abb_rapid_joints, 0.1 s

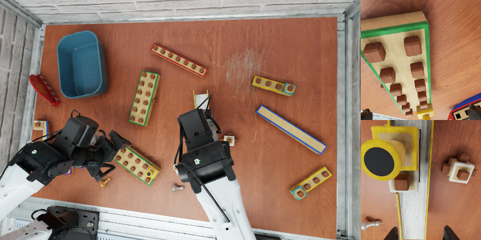R joints 26 98 77 -69 0 17, 277 -170 119, -1 1 -100, 15 -99 -1, 46. L joints -27 94 61 -51 19 -83, 246 114 83, -7 -33 -94, 82 -56 13, 93. Camera 318 -181 696, 9 17 -98, 7 -98 -17
T_ROB_R: MoveAbsJ [26.0,97.6,76.7,-68.8,0.2,17.0], vmax, fine, tool0;
T_ROB_R: g_MoveTo 46.0;
T_ROB_L: MoveAbsJ [-27.2,94.4,61.4,-51.3,18.7,-82.7], vmax, fine, tool0;
T_ROB_L: g_MoveTo 93.4;

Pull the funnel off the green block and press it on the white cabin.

T_ROB_R: MoveAbsJ [26.0,97.6,76.6,-68.7,0.2,17.0], vmax, fine, tool0;
T_ROB_R: g_MoveTo 46.7;
T_ROB_L: MoveAbsJ [-26.2,97.1,62.5,-54.6,19.2,-85.5], vmax, fine, tool0;
